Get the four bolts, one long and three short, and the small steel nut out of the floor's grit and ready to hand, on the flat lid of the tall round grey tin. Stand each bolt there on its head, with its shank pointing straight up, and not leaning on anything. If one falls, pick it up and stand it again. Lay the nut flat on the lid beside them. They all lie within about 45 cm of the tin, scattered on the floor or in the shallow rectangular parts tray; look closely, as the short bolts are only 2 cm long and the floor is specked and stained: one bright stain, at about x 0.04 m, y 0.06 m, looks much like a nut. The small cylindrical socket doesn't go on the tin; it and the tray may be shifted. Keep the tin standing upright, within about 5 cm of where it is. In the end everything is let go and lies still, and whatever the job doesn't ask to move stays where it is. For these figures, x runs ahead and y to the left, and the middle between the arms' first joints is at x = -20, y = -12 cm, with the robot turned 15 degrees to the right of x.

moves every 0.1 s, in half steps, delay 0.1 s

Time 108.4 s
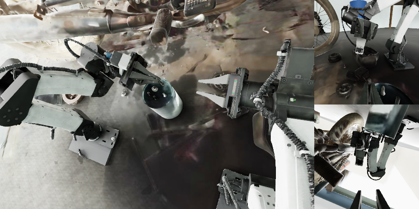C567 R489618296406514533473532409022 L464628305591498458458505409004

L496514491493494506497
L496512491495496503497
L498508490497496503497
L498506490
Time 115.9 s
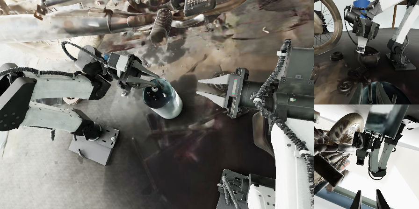C567 R489618296407514533473532409022 L462628305593497463463506407020

L468436514526486481500
L472444511523488484500
L475452506521488485500
L480460501518492488500
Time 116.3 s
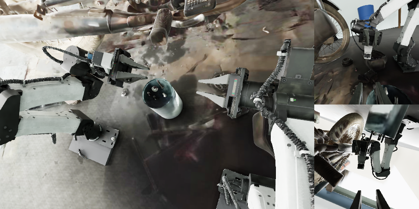C567 R489618296406514533473532409022 L458620308595493469471519406021

L484466500516494490500
L488472501512496491500
L489476498511496493500
L493480498509498494500
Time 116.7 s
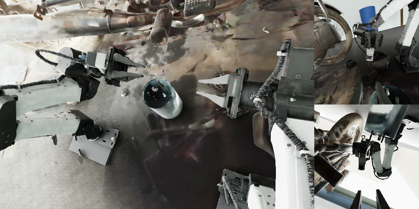C567 R489618296406514533473532409022 L456617308595492471473523406021

L493482498509498494500
L494484499509498496500
L494484499509498496500
L494484499509498496500
L494484499507498496500
L494486499507498496500
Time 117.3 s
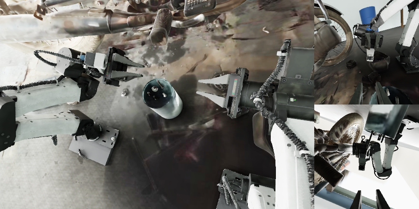C567 R489618296407514533473532409022 L456616308595492471474524406021

L496488499507498496500
L498492499
L498492499
L498492499
L498492499
L498492499
L498492500
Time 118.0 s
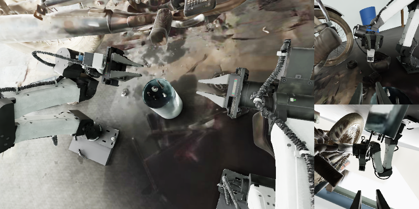C567 R489618296407514533473532409022 L455616308595491471474525407021

L498494500
hold
hold
hold
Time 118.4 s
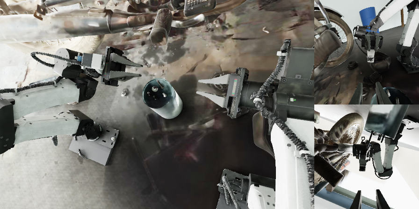C567 R489618296406514533473532409022 L455615307595491471475527407021

hold
hold
hold
hold
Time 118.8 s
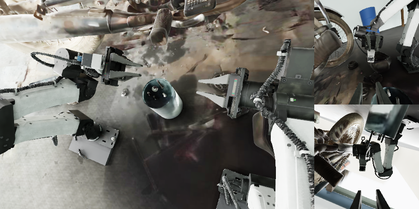C567 R489618296407514533473532409022 L455615308595491472475527407021

hold
hold
hold
hold
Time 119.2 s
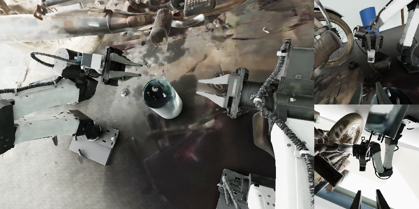C567 R489618296407514533473532409022 L455615308595491472475527407021

hold
hold
hold
hold
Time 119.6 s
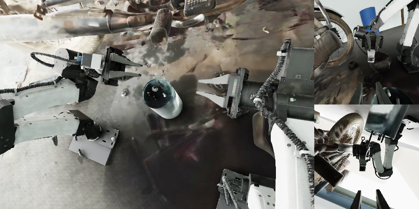C567 R489618296407514533473532409022 L455615308595491472475527407021

done
